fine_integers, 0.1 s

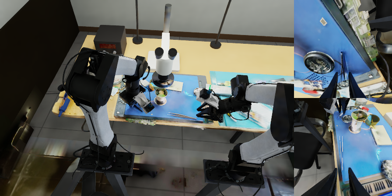R 224 -122 54, 12 73 -67, 99 -16 0, 27. L 270 173 16, 5 5 -100, -78 62 -1, 26. Camera -236 63 722, 61 5 -79, 9 -100 0
22388,-12160,5363,-18835,-16058,-8375,2746,26985,17338,1642,-13336,27707,360,2578

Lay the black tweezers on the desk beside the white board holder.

22371,-12116,5367,-18833,-16060,-8333,2750,27028,17340,1524,-13427,27698,407,2514
